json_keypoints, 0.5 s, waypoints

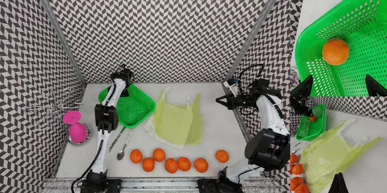R 366 -316 260, 47 67 -58, 60 -72 -35, 0. L 523 278 113, 23 45 -86, 34 -87 -36, 87. Camera -120 67 903, 63 1 -78, 0 -100 -1
{"right": {"points": [309.6, -396.2, 329.1, 360.0, -308.8, 263.3, 372.0, -323.2, 256.4]}, "left": {"points": [495.9, 223.3, 216.2, 541.7, 231.5, 93.4, 505.0, 324.1, 132.4]}}

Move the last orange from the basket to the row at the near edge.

{"right": {"points": [309.5, -396.3, 329.1, 359.9, -309.0, 263.3, 371.9, -323.4, 256.4]}, "left": {"points": [518.3, 271.2, 146.7, 566.9, 281.3, 24.9, 528.1, 373.4, 64.6]}}
